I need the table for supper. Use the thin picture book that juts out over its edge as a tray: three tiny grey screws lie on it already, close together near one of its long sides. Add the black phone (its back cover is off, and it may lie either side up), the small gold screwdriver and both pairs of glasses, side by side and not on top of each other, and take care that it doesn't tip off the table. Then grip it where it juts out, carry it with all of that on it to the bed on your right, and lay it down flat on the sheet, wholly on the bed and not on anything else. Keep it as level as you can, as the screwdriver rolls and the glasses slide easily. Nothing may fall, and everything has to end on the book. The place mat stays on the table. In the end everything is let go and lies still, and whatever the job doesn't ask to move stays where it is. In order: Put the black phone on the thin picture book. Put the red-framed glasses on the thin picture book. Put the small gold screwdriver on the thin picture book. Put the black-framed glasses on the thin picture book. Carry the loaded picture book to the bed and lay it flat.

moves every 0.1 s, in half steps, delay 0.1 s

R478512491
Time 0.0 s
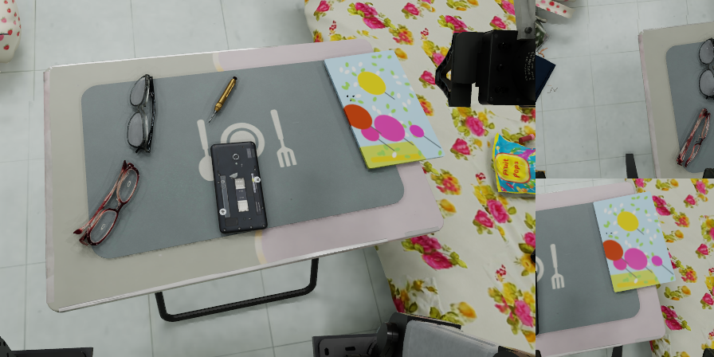C566 R569603326496585552600501506092 L418602317497588548600498509092

R455526483500498498500
R424558482492498499500
R408578482488500498500
R399608490477504498500
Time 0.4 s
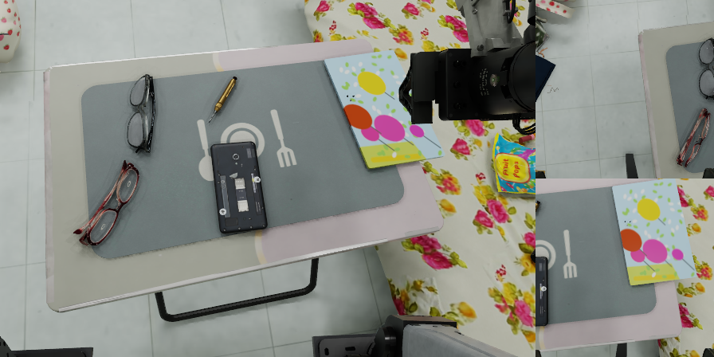C566 R556613324492589545599502514092 L418602317497588548600498509092

R398628498471508495500
R400628498471512495500
R400626496472512492500
R393618489473510498500
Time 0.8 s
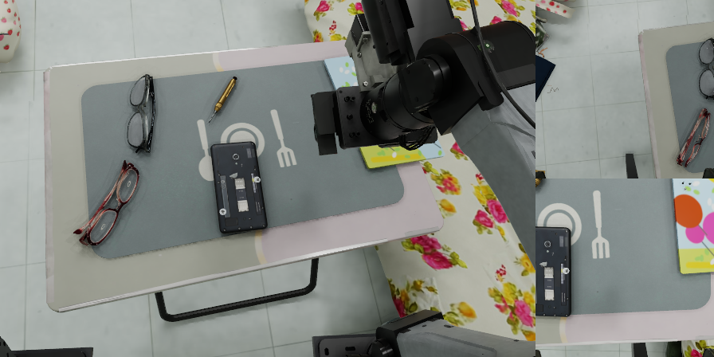C566 R537635322494596528598501518092 L418602317497588548600498509092

R384614486474508502500
R388614483474508500500
R392614483474506500500
R415604485482508501500
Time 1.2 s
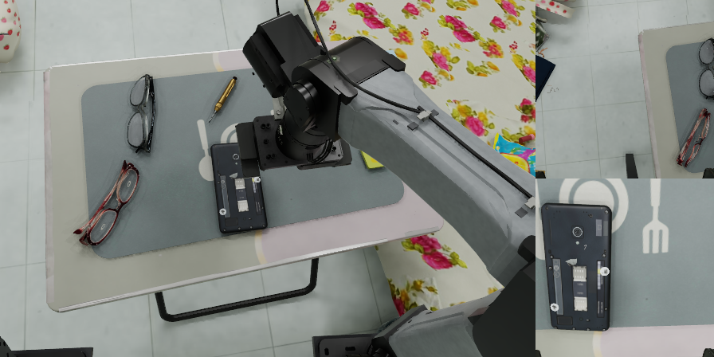C566 R518655320496599514598501519092 L418602317497588548600498509092

R433594488490508502500
R458568492496508501500
R473550496500506498500
R488528498
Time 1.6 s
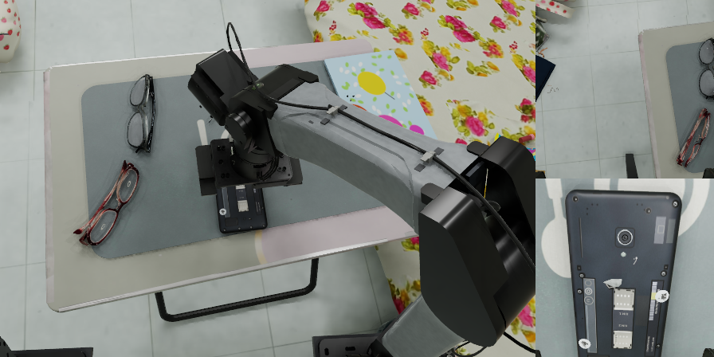C566 R509668318496599510599502517092 L418602317497588548600498509092

R494514501
R503506506504504497500
R506506511505504495500
R508504511505502495500
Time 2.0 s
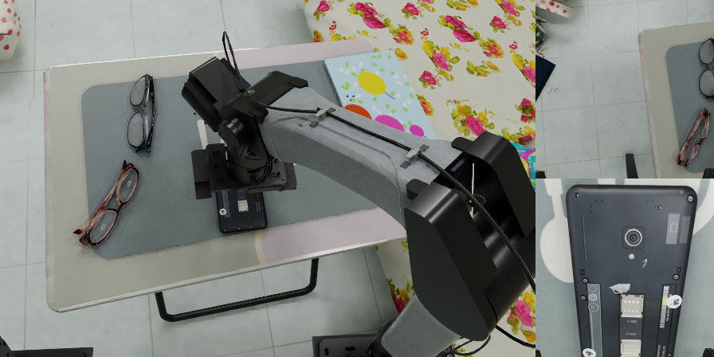C566 R508669318496599510599502516092 L418602317497588548600498509092

R506504509505502495500
R503504508503502495500
R503504508
R503504508
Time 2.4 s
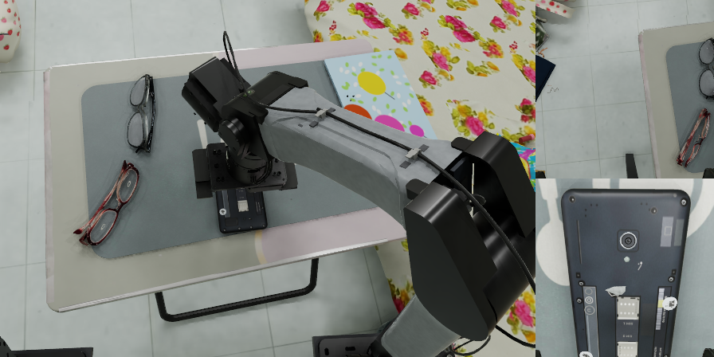C566 R508669318497599510599501515092 L418602317497588548600498509092

R501504508
R501502508
R501502508
R501502508
R501502508
R501502508
R501502506
R499500506
R499498504
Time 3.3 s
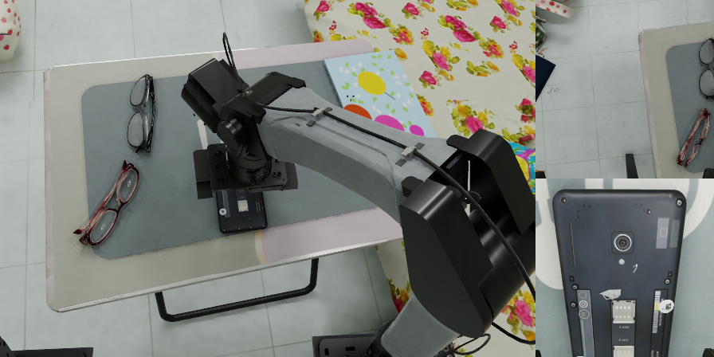C566 R509670318499599511599499515092 L418602317497588548600498509092

R499498504
R497498505
R497498505
R497498505
R497498505
R496498503
R496498503
R496498503
R496498503
R496498503
R498498502
hold
R497496507502500502500
R494494513503502504500
R493492517
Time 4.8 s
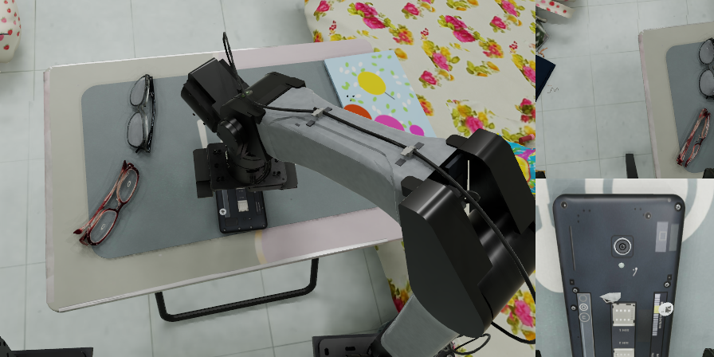C566 R509670319499599512599499515092 L418602317497588548600498509092

R491490520505502503500
R489488522505502505500
R492486524505504505500
R492486526505504505500
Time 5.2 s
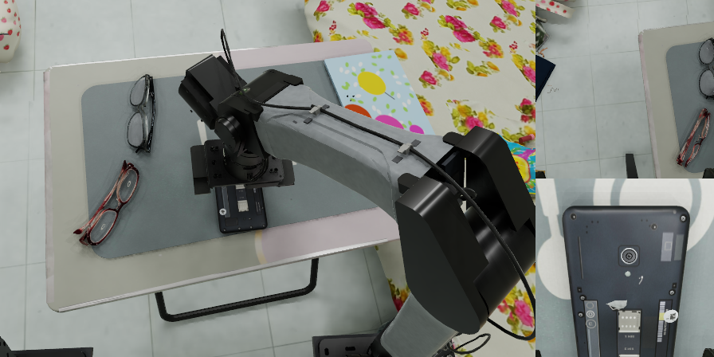C566 R507670321498599513599500515092 L418602317497588548600498509092

R494488525505504505500
R499496520
R502502514502504502500
R506508509500504498500
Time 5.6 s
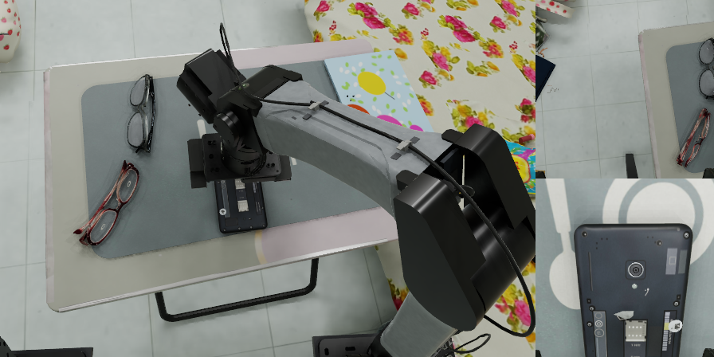C566 R506669323496599515599502514092 L418602317497588548600498509092

R509512505
R509514505498504498500
R511514502
R514518498496502499500
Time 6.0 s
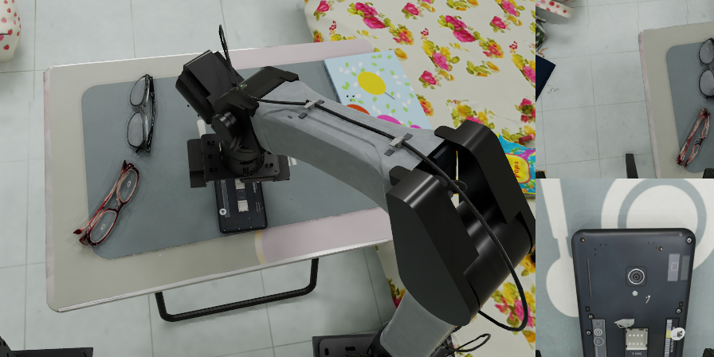C566 R506671323497599515599501513092 L418602317497588548600498509092

R517520493495502497500
R520526489493502495500
R520526489493502495500
R517526491495502497500
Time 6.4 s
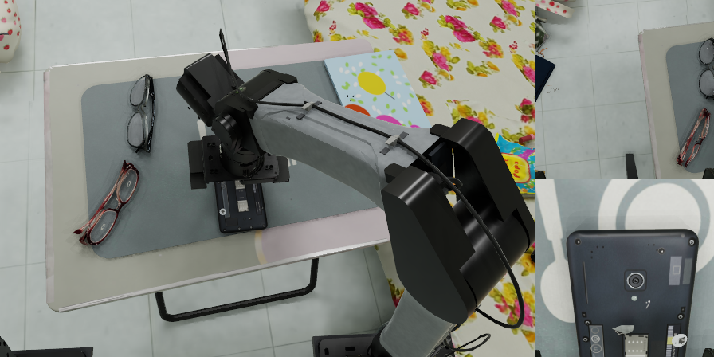C566 R507673323498599514599500513092 L418602317497588548600498509092

R515526494
R515524494
R515526494495502497500
R515526494495502497500
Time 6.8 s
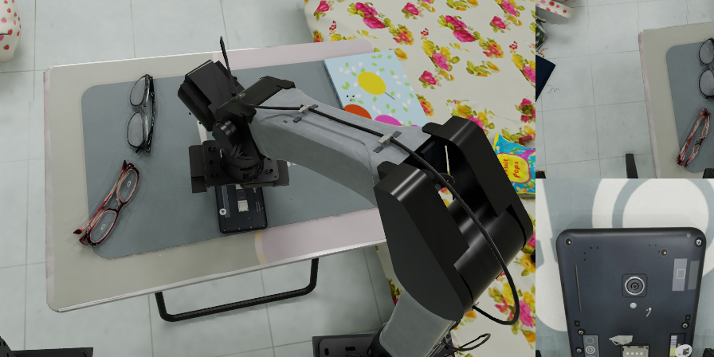C566 R507676323498599514599501513092 L418602317497588548600498509092

R515524494495502497500
R515518494495502497500
R515512496
R509510493
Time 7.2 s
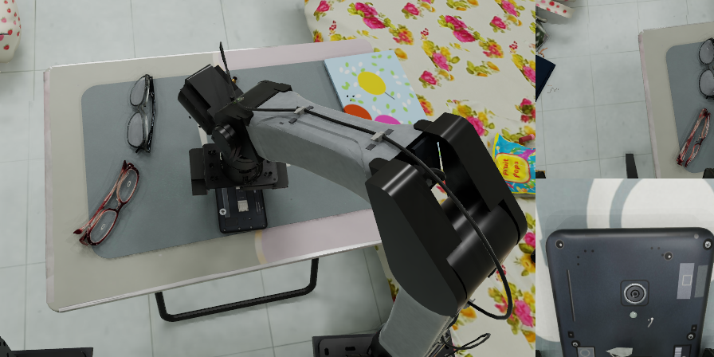C566 R507677323498599513599500513092 L418602317497588548600498509092

R504510487496498499500
R502510486
R504508487
R506510489
R506508489
R506508489
R506510489
R506508489
R506508489
R506508489
R506510489
R506510489
R504508489
R504508489
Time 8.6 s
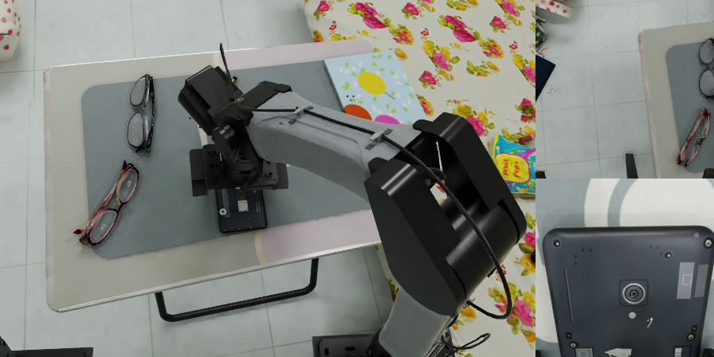C566 R507678322498599513599500513092 L418602317497588548600498509092

R504508489
R504508489
R504508489
R504508489
R505508491498498498476
R505506491498498498476
R507506491497498496488
R507506491496500499494
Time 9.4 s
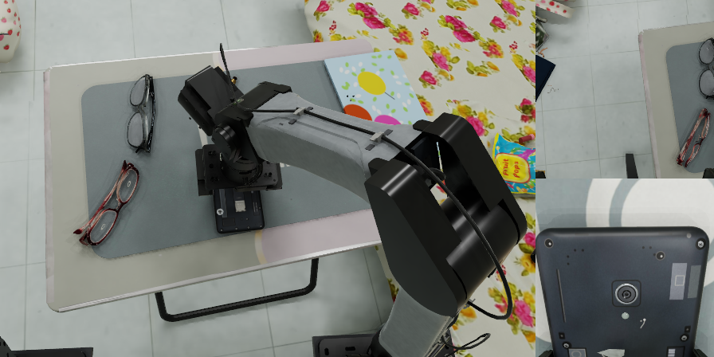C566 R507678322498599514599500513075 L418602317497588548600498509092

R505506491496498499494
R505506491498498498494
R496484501502498502504
R487460510507498507500
R489430508507500507490
R491398507507498507490
R520376547512520510490
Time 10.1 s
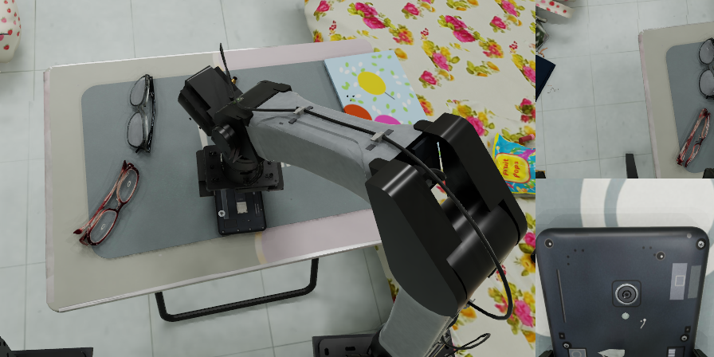C566 R509675320502600509599497513075 L418602317497588548600498509092

R549368589517542516490
R586408622514566512490
R612454630509580507490
R618474629505584505490
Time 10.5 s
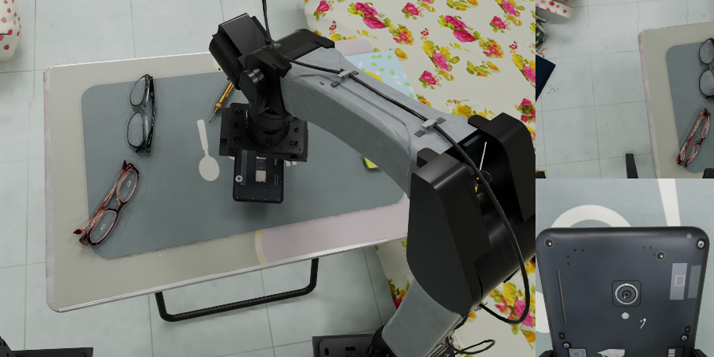C566 R520663335501599513599501485075 L418602317497588548600498509092

R621488625503584504490
R621482627507586503490
R622472628511588504490
R624470630515588504490
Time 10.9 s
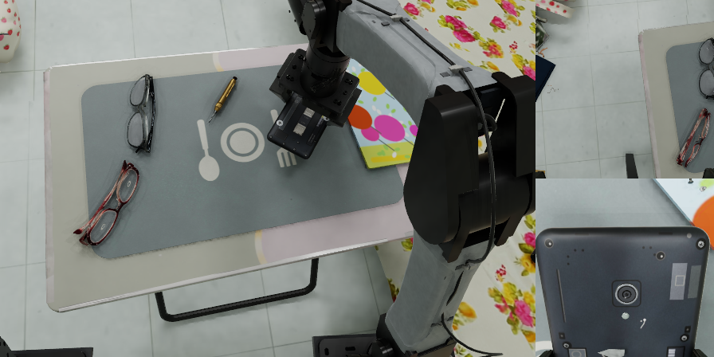C566 R540664355506599510582501443075 L418602317497588548600498509092

R628474628517588503490
R625476622519588503490
R622476616521586503490
R595498588512568500490
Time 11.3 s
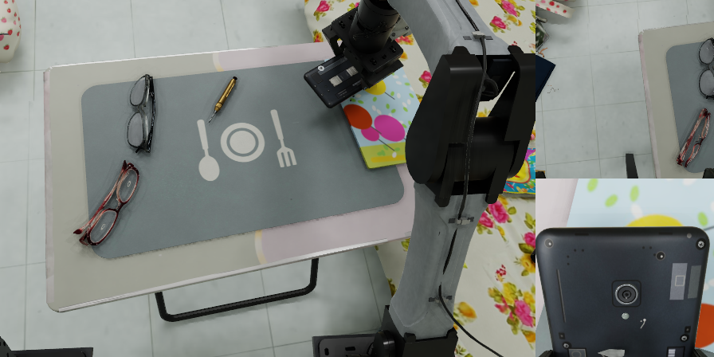C566 R560664375509599512549506413075 L418602317497588548600498509092

R573520563504552499490
R540532534496532501490
R519532519494518501490
R514508512500510500490
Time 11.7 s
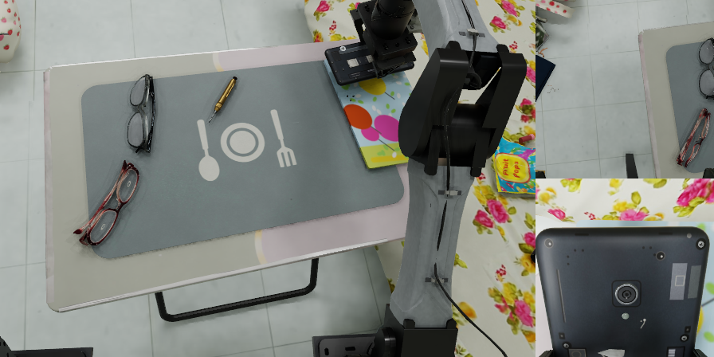C566 R567672381511599506531502405075 L418602317497588548600498509092

R512486514506506499490
R503486508504502499490
R492496503502500498490
R494496503
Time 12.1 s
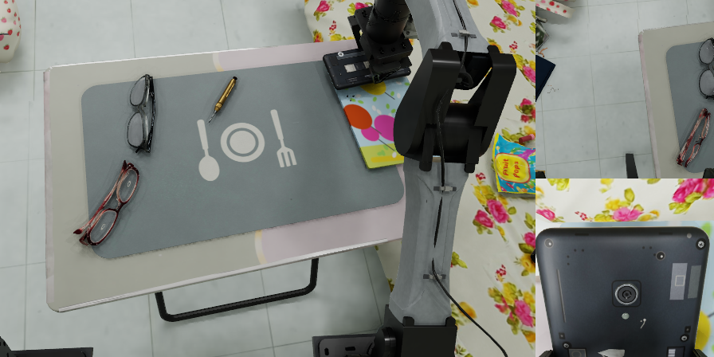C566 R567673381511599504529501404075 L418602317497588548600498509092

R498496502
hold
R502496502
R502496502
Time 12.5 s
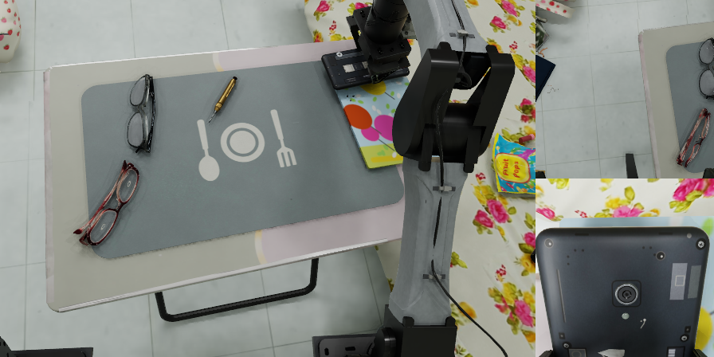C566 R566674381511599504529501404075 L418602317497588548600498509092

R504494501
R504494501
R504494501
R504494501
R502494502
R502494502
R504494501
R504494501
R504494501
R504494501
R504494501
R504494501
R504494501
R504494501
R504494501
R504494501
R504494501
R502494502
R504494501
R504494501
R509492503
R515490504504500497490
R519490505
R523488504506498497490
R525484504506498497490
R525482502506498497490
